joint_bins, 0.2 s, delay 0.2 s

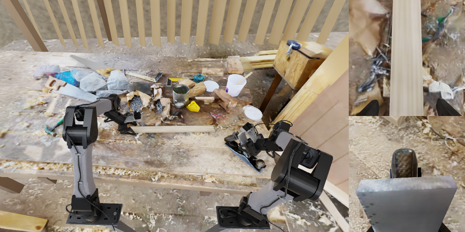R joints -30 93 53 -37 -34 -66, 318 -376 70, 45 40 -80, 64 -76 -2, 55. L joints 1 130 96 -54 36 86, 432 218 22, 2 -58 -82, -100 -5 2, 66. Camera -125 -8 817, 64 0 -77, 2 -100 2

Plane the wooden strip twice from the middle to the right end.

128 131 128 129 132 127 39 128 128 128 128 128 127 65
